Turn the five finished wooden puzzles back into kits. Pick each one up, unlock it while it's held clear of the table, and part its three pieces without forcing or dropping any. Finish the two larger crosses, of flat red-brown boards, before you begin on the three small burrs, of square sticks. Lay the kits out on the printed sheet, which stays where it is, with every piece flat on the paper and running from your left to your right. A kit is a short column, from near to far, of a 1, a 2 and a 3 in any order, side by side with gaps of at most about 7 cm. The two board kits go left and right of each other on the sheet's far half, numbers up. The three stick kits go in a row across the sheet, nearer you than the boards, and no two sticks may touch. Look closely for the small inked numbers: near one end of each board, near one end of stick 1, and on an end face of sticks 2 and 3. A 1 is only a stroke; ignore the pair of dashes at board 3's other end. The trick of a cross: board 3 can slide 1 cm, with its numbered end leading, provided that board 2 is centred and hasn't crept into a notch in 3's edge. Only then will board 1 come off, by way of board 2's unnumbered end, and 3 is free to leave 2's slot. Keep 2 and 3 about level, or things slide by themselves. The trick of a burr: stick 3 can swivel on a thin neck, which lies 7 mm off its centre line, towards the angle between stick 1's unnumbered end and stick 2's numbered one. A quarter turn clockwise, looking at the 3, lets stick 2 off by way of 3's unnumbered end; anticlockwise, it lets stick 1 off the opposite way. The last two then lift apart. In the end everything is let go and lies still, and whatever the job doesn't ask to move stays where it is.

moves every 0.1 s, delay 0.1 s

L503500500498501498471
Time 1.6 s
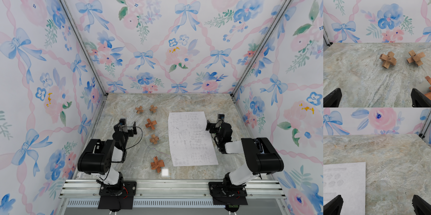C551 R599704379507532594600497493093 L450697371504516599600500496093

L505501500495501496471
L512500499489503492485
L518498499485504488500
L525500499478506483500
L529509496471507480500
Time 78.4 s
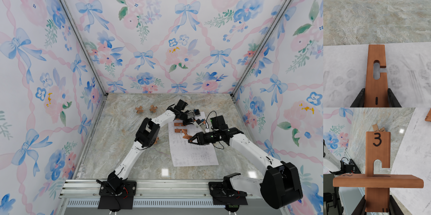C551 R545688331416554508553578533027 L568717382581559498496502400027

R501503498 L494519496497501505500
R500503498 L495512496498501504509
R500502498 L495509497499501503500
R500502498 L495509497499501503500
R501502498 L495509497499501503500
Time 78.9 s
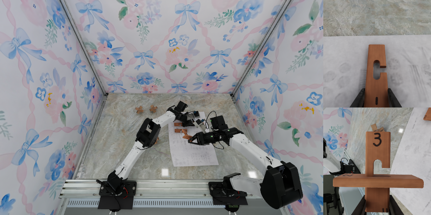C551 R545688331417555508554578531027 L568721381579561497496500400028

R501501499 L495509496499501503500
R500501499 L495509497499501503514
L495509497498501503500
L496509497498501503496
L496508498498500502489
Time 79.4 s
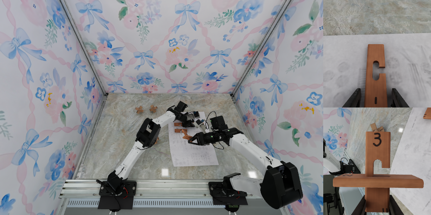C551 R545688331417555507554578531027 L567722381579561496495500400038

L497507498498500502494
L497507498
L497506498
L497506498
L498506498498500502520
L498506498498500502520
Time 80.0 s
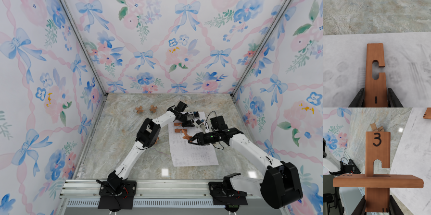C551 R545688331417555507554578531027 L567722381579562495494500400035

L498506500499499502511
L499506501
L499506500
L499506501
L499499501501499500500
L499492501
L499476501503499498500
L499460501505499496500
L497447500507499495500
L497434500508499494500
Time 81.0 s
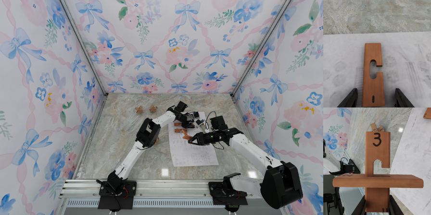C551 R545688331417555507554578531027 L566722380578563495494499400050

L496425500507499492500
L496417501506499490500
L484414495493494493500
L472415490480488496500
L456416480463480500500
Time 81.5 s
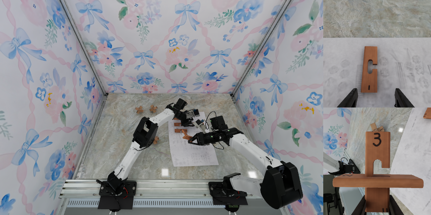C551 R545688331417555507554578531027 L562711378576565496499495400050

L448417471450474503500
L448421460442469506500
L452425452438467509500
L460429445438466511500
L465429442438464512500
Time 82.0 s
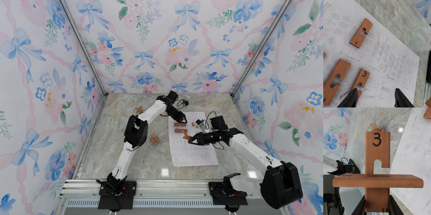C551 R545688331417555507554578531027 L544695370568571481539443428050

L471430439439463514500
L475432439440461516500
L483441441446464516500
L489450443451467515500
L497460455464476510500
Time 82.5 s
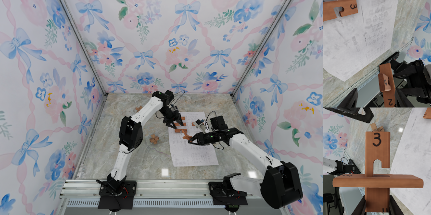C551 R545688331417555507554578531027 L533682352562568461575434504050

L503466465476483505500
L506468478488490499500
L504468485494494495500
L504466491499496492500
L503466492501498491500
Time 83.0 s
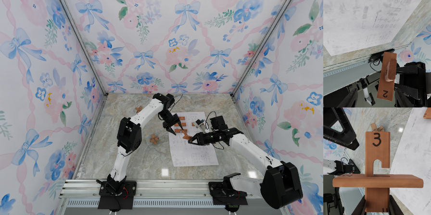C551 R545688331417555507554578531027 L533681344560566454580452535050

L503466492502499491500
L503466493503499491500
L503469494503499492500
L502477495503500494500
L502488497501500497500
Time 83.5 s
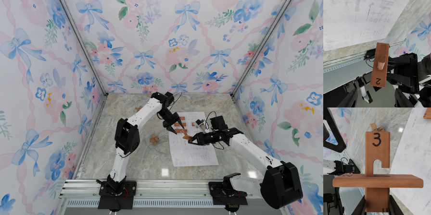C551 R545688331417555507554578531027 L533674343564563456577447536050

L501499499
L501503500
L501503500
L500503500
L500503500
L500503501
L500503501
L500503501
L500503501
L500503501
L500503501
L500503501
L500503501
L500503501
L500503501
L500502501
L500502501
hold
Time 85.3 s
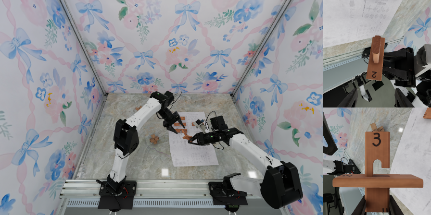C551 R545688331417555507554578531027 L534672342565561455576445536050

hold
hold
hold
L499499498503500497517
L499499495504500495517
L501501489506500493509
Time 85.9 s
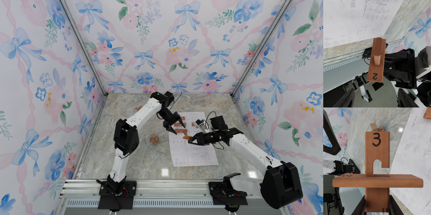C551 R545688331417555507554578531027 L534674342565562455576446536062

L504494486509499490500
L512491486510499490500
L519492489509499491500
L524497493507500492500
L522502494505499494500
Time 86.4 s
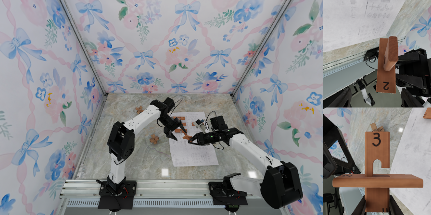C551 R545688331417555507554578531027 L536679336567561458574442533066

L517500496504499495500
L512497498503498496500
L507492501504498496500
L503491501503499497500
L501490501503499497500
